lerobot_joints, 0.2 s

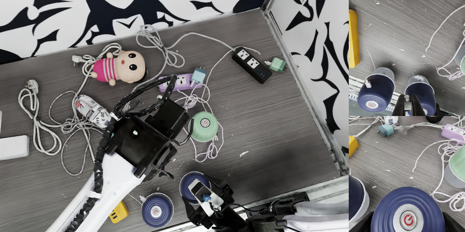R joints 87 63 26 -18 46 41, 133 -71 100, 74 36 -57, 48 -87 7, 82. L joints -51 111 111 -88 0 -79, 228 22 181, 0 0 -100, 48 -88 0, 10. Camera 147 -4 772, 30 -9 -95, -26 -96 1
{"right_j1.pos": 87.2, "right_j2.pos": 63.1, "right_j3.pos": 25.9, "right_j4.pos": -18.4, "right_j5.pos": 46.2, "right_j6.pos": 40.9, "right_grip.pos": 91, "left_j1.pos": -51.3, "left_j2.pos": 111.4, "left_j3.pos": 110.6, "left_j4.pos": -88.2, "left_j5.pos": 0.1, "left_j6.pos": -78.9, "left_grip.pos": 11}

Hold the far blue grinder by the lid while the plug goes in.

{"right_j1.pos": 87.7, "right_j2.pos": 63.8, "right_j3.pos": 24.9, "right_j4.pos": -13.2, "right_j5.pos": 47.0, "right_j6.pos": 41.0, "right_grip.pos": 46, "left_j1.pos": -51.5, "left_j2.pos": 111.4, "left_j3.pos": 110.4, "left_j4.pos": -88.3, "left_j5.pos": 0.1, "left_j6.pos": -79.1, "left_grip.pos": 0}
